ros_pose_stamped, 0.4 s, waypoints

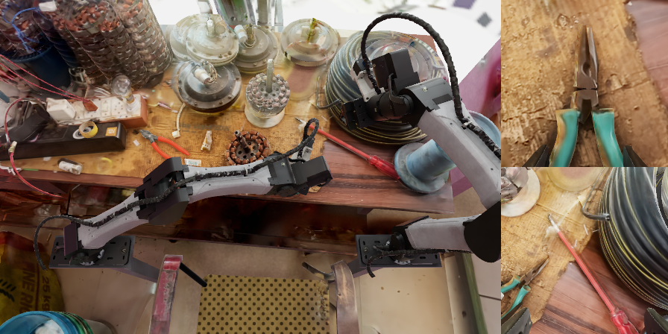R 309 -285 193, 45 17 -88, 35 -94 0, 86. L 218 -146 22, 51 -23 -83, -42 -91 0, 57. Camera -149 -19 909, 40 0 -92, 0 -100 -1
right_pose: {position: {x: 0.3091, y: -0.2850, z: 0.1931}, orientation: {x: -0.953, y: -0.173, z: -0.244, w: 0.043}}
right_gripper: {position: 0.0859}
left_pose: {position: {x: 0.2182, y: -0.1457, z: 0.0218}, orientation: {x: 0.935, y: -0.205, z: 0.285, w: 0.060}}
left_gripper: {position: 0.0568}

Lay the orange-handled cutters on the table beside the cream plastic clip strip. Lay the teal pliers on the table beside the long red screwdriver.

right_pose: {position: {x: 0.3099, y: -0.2846, z: 0.1936}, orientation: {x: -0.953, y: -0.174, z: -0.245, w: 0.042}}
right_gripper: {position: 0.0863}
left_pose: {position: {x: 0.2242, y: -0.1467, z: 0.0179}, orientation: {x: 0.934, y: -0.200, z: 0.291, w: 0.054}}
left_gripper: {position: 0.0169}
